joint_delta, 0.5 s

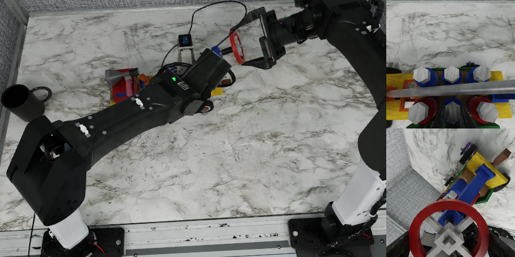R joints 10 109 99 -52 -46 76, 419 -102 216, 18 76 -62, -74 -31 -60, 83. L joints -47 107 82 -32 -35 -40, 382 34 146, 72 6 -70, 7 -100 -2, 17. Camera -24 27 790, 38 -1 -93, -5 -100 -1

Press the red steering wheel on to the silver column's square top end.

R482471459502486496460 L497505507509525513483
